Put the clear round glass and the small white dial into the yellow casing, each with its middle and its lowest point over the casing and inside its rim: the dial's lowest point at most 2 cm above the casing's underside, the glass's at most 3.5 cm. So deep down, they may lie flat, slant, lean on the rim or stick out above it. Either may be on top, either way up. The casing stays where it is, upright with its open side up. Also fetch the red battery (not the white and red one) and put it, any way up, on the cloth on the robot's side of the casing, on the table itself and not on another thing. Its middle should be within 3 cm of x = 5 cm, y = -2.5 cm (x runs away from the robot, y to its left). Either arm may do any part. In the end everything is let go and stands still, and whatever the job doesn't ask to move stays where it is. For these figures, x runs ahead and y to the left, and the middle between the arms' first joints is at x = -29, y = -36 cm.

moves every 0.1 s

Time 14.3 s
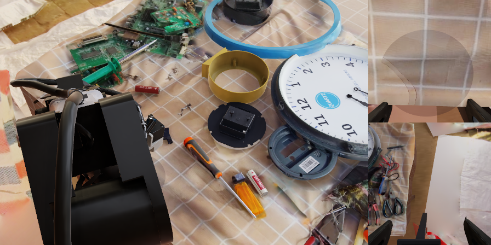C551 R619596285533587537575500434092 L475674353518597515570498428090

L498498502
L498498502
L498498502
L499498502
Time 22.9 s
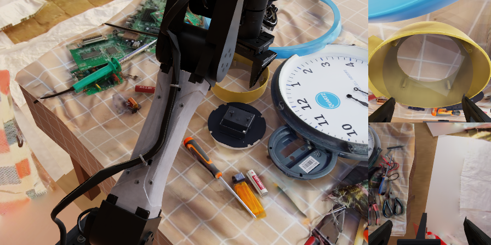C551 R619596285533587537575500434092 L525661411486597481579499439086

L500500499499500500507
L500500500500500500505
hold
hold
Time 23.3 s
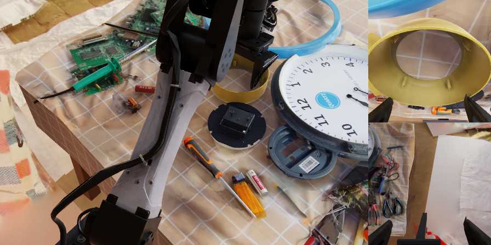C551 R619596285533587537575500434092 L525661410486597480579499439091

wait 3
L501490501505500496500
L501480501510500492500
L499469494513500490500
L499455489517499487500
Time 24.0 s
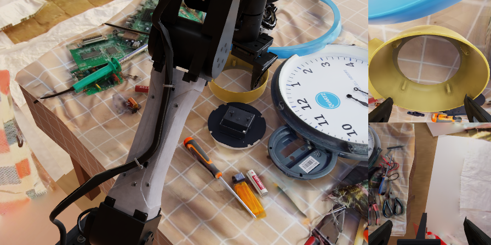C551 R619596285533587537575500434092 L525660411492599490580501439091

L500459475514497489500
L499471461508495492500
L500485462503495496500
L503493461502494497500
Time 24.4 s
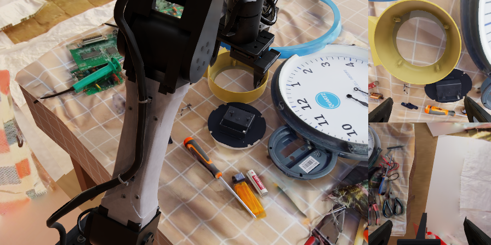C551 R619596285533587537575500434092 L525653402498600500581501442091

L502496463503493496500
L500494464503493496500
L500491469503493496500
L501491479502494497500
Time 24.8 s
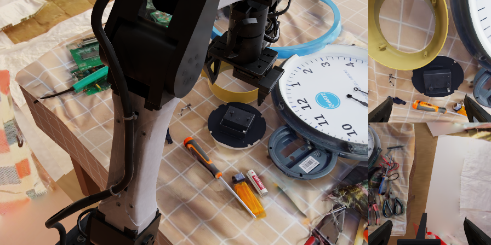C551 R619596285533587537575500434092 L525653392500600502584501446091

L501498485502496497500
L500503489502497497500
L499504488501498498500
L500501489
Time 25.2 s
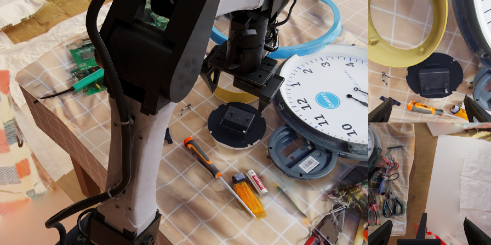C551 R619596285533587537575500434092 L525656390500600503585501448091

L500500490502498498500
L500499491502498498500
L499499491502498498500
L500499492502499498500
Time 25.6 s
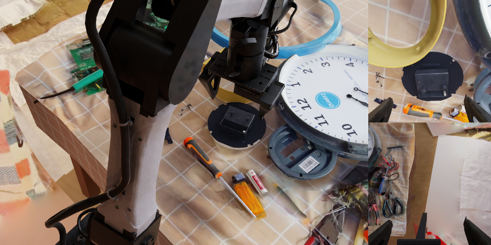C551 R619596285533587537575500434092 L526659388500600503586501449091

L499497493
L499494494
L499493495
L500492496502499498500
L500493496
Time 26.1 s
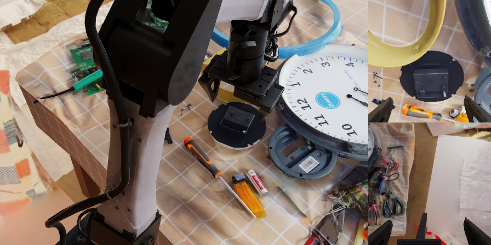C551 R619596285533587537575500434092 L526659387500600503586501449091

L500493496
L500494497
L500496498
hold
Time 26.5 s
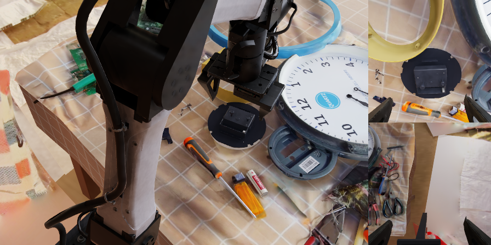C551 R619596285533587537575500434092 L525657387502600505586501449091

hold
hold
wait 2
L501507499500498500477
L502514499500495500477
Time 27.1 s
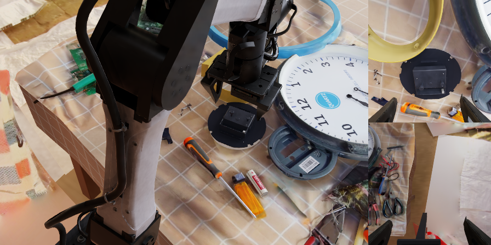C551 R619596285533587537575500434092 L526658387502600505586501450080

L501517498499495500488
L500517499499496501500
L499517499
L499514499
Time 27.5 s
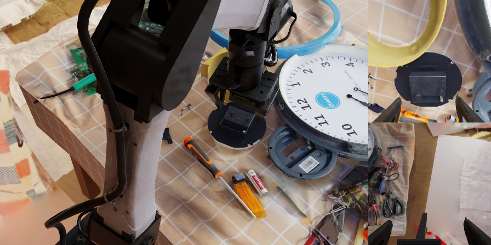C551 R619596285533587537575500434092 L526661387503600507588500453068

L498515498497499502500
L498516499
L498518499497500502500
L497520498497500502500
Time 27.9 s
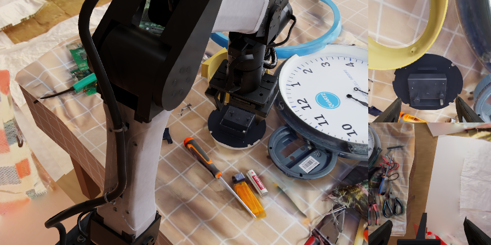C551 R619596285533587537575500434092 L527663387504600507589500454068

L497519498497500502500
L497517498496500503500
L497514498496500503500
L497513499497500503500
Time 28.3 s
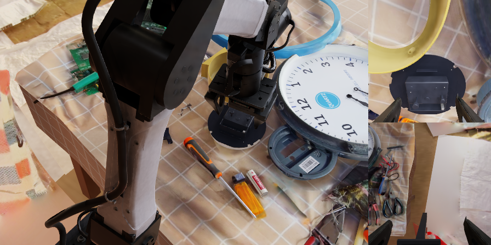C551 R619596285533587537575500434092 L526665386504600507589500454068

L498511499497500502500
L498511499497500502500
L498509500
L499504501
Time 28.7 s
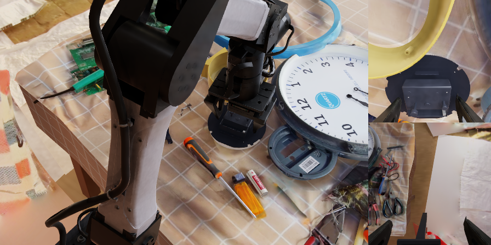C551 R619596285533587537575500434092 L526667386502600504589500454068

hold
hold
hold
hold
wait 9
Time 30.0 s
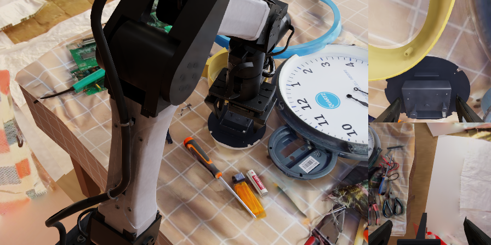C551 R619596285533587537575500434092 L526667386502600504589500454068

hold
hold
L500500500500500500475
L500500500500500500475
L500500500500500500488
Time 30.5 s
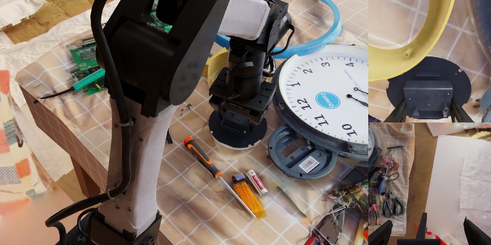C551 R619596285533587537575500434092 L526667386502600504589500454052

L499501499500500500492
L499501499500500500492
L499501499500500500492
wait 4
L499494495
L499488490
L498476490500502500490
L499464492501503500490
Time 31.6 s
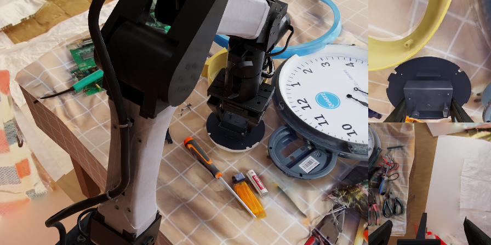C551 R619596285533587537575500434092 L524666383500600501588501453052

L503452500503506498490
L508443510506508496490
L510452526506510496490
L509465539506511496490
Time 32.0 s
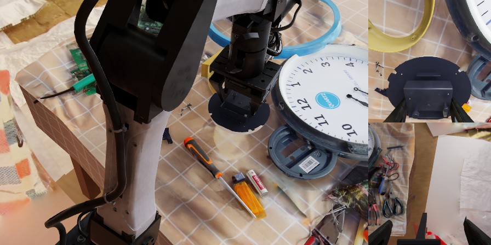C551 R619596285533587537575500434092 L526652386501600502584500446052

L507480538504510497490
L501495538500510500490
L501498539499511501490
L503497540501510499490
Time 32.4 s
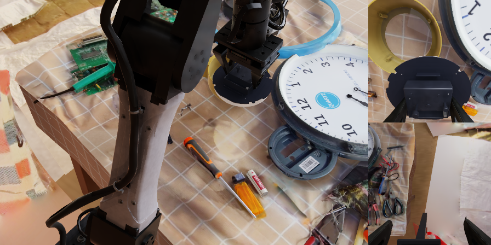C551 R619596285533587537575500434092 L528650399502600503579500438052

L503496537501510499490
L502496532501509499490
L502497529501508499490
L501498524500506499490
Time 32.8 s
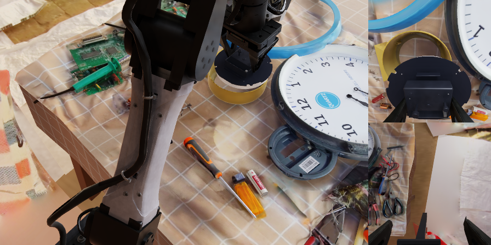C551 R619596285533587537575500434092 L529650409503600503573500432052

L500498518500504499490
L500501513500503499490
L499504509
L499506507
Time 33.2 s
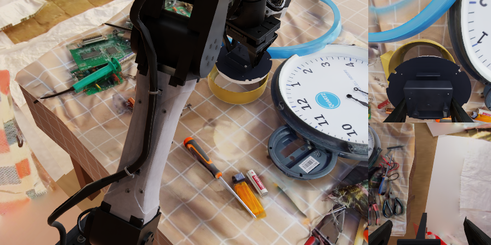C551 R619596285533587537575500434092 L530651412503600503571500429052

L499506507
L499506508501500500490
L499507509
L498506508
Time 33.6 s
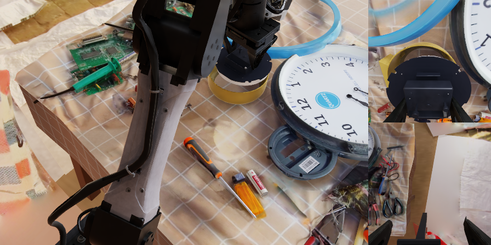C551 R619596285533587537575500434092 L530653413504600503570500429052

L497504506
L497502505
L497500505
L497500505
L497500505
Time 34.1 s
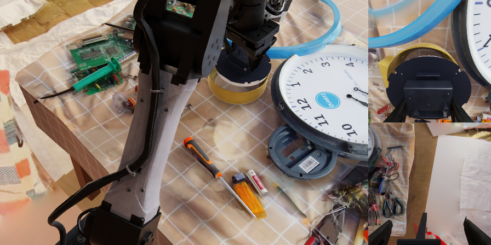C551 R619596285533587537575500434092 L530654414503600503570500428052

L498500504
L499499503
L500498502
L500498502
